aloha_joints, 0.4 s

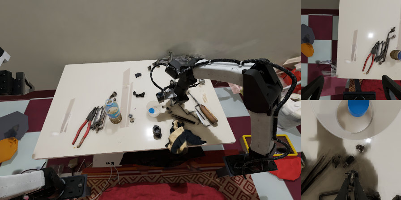R joints 36 122 93 -56 -12 -66, 321 -124 40, -6 22 -97, 98 21 -2, 9. L joints 13 77 98 -85 6 12, 273 445 307, 45 -1 -89, 0 -100 0, 94. Camera -77 43 691, 55 -7 -83, -12 -99 0
[0.226, 1.348, 1.714, -1.481, 0.106, 0.206, 1.00, 0.625, 2.134, 1.618, -0.979, -0.215, -1.145, 0.10]

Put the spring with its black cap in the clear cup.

[0.226, 1.348, 1.714, -1.481, 0.106, 0.206, 1.00, 0.654, 2.073, 1.763, -1.131, -0.199, -0.967, 0.04]
